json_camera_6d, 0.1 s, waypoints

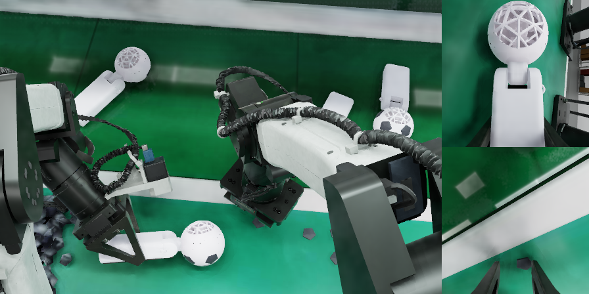R 56 98 748, -1 51 86, 81 51 -29, 34. L -121 146 694, 61 75 28, 16 23 -96, 44. Camera 709, 0 -52 -85
{"right": {"position": [0.056, 0.098, 0.748], "rotation": [0.590, -0.690, 0.419, 0.807, 0.513, -0.292], "gripper": 0.034}, "left": {"position": [-0.121, 0.146, 0.694], "rotation": [0.780, -0.625, -0.024, 0.157, 0.232, -0.960], "gripper": 0.044}}

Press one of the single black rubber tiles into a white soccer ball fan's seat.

{"right": {"position": [0.059, 0.110, 0.749], "rotation": [0.587, -0.686, 0.430, 0.810, 0.496, -0.315], "gripper": 0.033}, "left": {"position": [-0.120, 0.146, 0.693], "rotation": [0.776, -0.630, -0.022, 0.160, 0.232, -0.959], "gripper": 0.000}}
